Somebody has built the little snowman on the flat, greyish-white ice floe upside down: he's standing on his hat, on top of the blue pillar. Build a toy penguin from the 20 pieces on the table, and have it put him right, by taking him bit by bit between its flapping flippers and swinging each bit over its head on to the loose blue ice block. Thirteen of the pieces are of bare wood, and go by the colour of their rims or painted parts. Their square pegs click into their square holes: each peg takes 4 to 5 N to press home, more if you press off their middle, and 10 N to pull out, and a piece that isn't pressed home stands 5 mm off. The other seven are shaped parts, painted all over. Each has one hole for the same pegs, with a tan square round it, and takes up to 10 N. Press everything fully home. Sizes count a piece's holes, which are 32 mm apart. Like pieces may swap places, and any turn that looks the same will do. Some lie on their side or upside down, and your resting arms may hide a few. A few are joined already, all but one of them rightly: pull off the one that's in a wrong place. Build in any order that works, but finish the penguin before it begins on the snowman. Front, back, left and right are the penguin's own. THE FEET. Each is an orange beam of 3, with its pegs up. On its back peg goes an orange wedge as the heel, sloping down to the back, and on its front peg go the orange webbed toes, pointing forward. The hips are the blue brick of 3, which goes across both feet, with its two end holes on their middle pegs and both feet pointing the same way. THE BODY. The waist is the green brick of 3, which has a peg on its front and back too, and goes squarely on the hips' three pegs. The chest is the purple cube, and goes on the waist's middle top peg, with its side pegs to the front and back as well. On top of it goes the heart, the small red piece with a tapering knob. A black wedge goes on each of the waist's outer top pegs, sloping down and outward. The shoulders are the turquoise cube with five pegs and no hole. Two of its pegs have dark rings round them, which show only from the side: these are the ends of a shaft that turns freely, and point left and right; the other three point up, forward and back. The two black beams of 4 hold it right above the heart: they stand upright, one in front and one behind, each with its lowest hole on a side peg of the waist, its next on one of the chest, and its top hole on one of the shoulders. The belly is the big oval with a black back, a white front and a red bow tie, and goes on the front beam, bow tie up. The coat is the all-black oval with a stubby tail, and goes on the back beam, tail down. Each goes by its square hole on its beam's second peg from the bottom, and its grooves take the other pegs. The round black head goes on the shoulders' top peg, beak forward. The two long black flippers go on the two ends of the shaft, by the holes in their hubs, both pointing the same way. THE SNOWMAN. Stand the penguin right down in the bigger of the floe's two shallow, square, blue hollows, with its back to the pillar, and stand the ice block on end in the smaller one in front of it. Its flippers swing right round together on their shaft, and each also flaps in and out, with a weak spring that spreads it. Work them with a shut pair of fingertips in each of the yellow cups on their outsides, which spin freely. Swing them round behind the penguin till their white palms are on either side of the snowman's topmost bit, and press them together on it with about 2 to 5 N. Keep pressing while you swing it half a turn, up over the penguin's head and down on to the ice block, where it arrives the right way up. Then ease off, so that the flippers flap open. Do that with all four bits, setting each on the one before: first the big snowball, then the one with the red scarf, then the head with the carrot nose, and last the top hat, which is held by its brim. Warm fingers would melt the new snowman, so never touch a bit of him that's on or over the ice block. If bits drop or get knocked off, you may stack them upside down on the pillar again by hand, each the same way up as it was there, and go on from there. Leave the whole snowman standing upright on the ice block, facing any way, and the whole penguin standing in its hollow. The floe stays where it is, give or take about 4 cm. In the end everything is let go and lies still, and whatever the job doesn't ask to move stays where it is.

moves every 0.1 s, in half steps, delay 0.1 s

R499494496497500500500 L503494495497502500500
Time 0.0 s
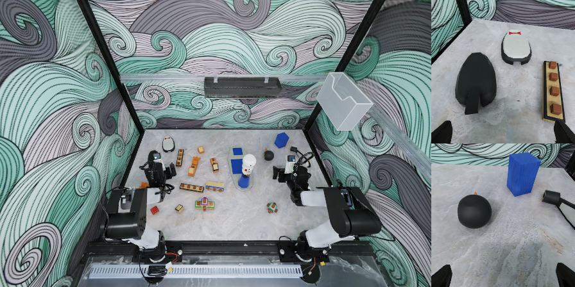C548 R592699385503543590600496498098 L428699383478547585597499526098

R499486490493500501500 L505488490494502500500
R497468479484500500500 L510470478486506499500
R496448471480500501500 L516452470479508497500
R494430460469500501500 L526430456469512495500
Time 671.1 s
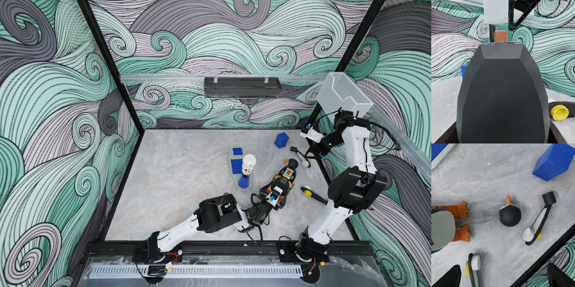C548 R613665385477592530568493573080 L576694350564487576577500436078

R504578529507490518500
R505586530507490518500
R506588529509492516500
R505582530510494515500
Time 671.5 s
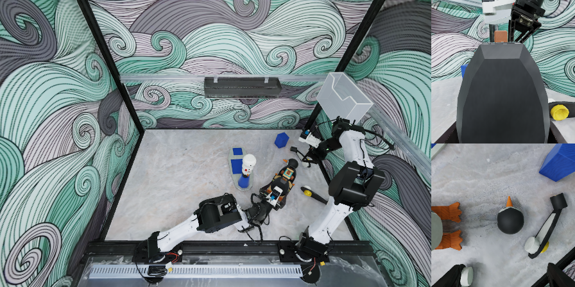C548 R615678388470591529565497576080 L576694350564487576577500436078

R502574527509494513500
R501562526509494513500
R497546521508496512500
R492540515506496510500
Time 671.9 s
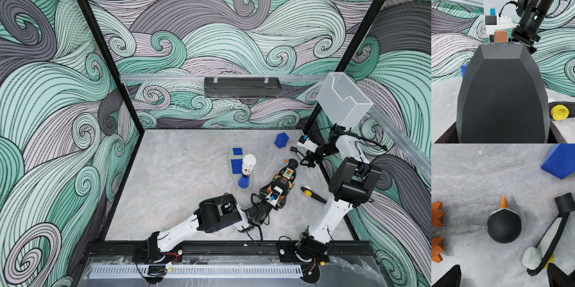C548 R618689392467589531564498577080 L576694350564487576577500436078

R486534512505498509500
R484534509504498510500
R485532507504498510500
R484530506501498510500
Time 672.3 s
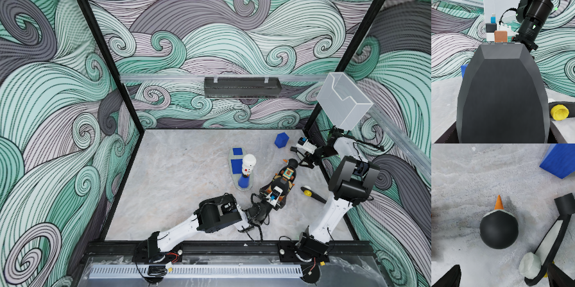C548 R618693394466588532564496577080 L576694350564487576577500436078

R483528504501498510500
R481528503501498510500
R479528503501498510500
R477524501499498511500
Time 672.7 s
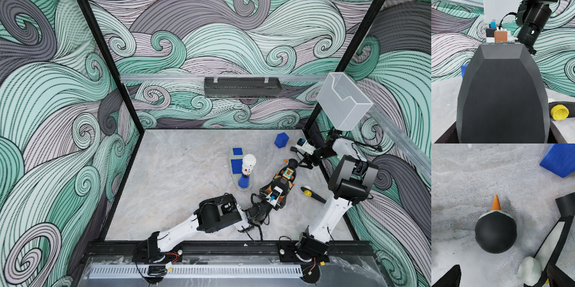C548 R619696395466588533564496577080 L576694350564487576577500436078

R477520501499498511500
R477514498498498510500
R477512498498498510500
R478512496498498510500
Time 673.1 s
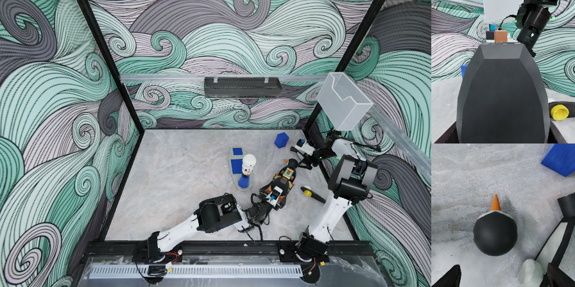C548 R618698395466588533564496577080 L576694350564487576577500436078

R479512497498498510500
R479512497498498510500
R479512497498498510500
R479510497499498508500
R479510497499498508500
R482510497499500508500
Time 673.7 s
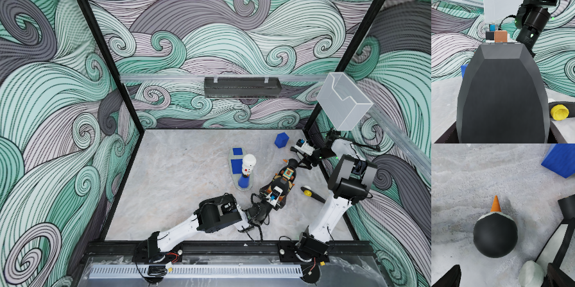C548 R618698395465588533563496577080 L576694350564487576577500436078

R485508497499500508500
R486506496499500508500
R486506496498500507500
R486506496498500507500
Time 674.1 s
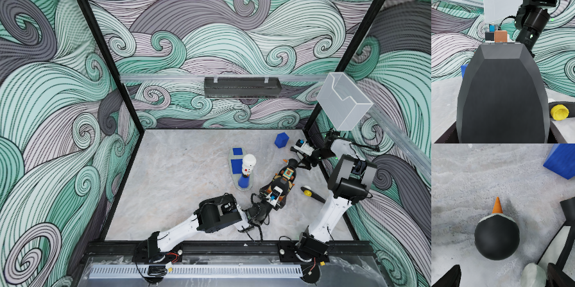C548 R617698395465588533563496577080 L576694350564487576577500436078

R486506496498500507500
R486506496498500507500
R486506496498500507500
R486506496498500507500
R489506496498500507500
R492504497
R496502498
hold
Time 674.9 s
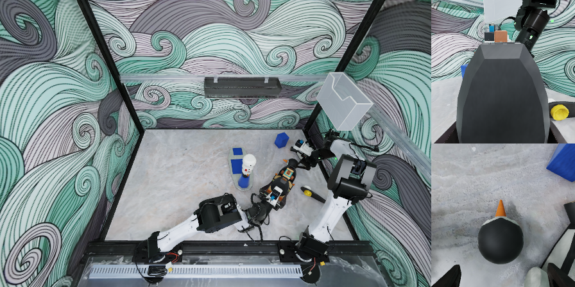C548 R616699395463587533563498578080 L576694350564487576577500436078

hold
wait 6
R497510500
R494516502
R488530508
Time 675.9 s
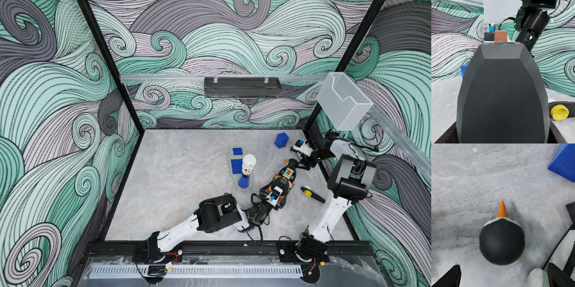C548 R616699395462587532563499577080 L576694350564487576577500436078

R485536516
R490526516
R493522519
R497518518506504498500
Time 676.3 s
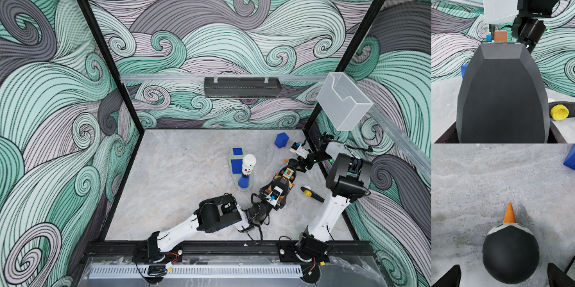C548 R613705395461587530563502578080 L576694350564487576577500436078

R497518518505502496500
R496518517
R497516518
R499514514
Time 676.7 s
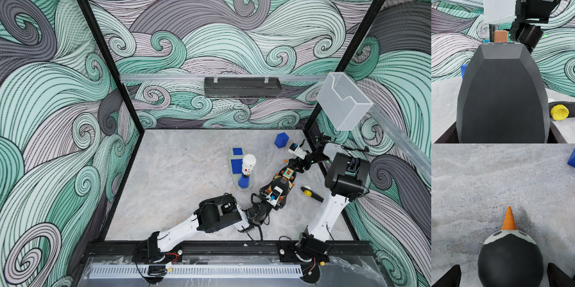C548 R611708396461587531563501577080 L576694350564487576577500436078

R500512513
R500512513
R500514513
R499514511
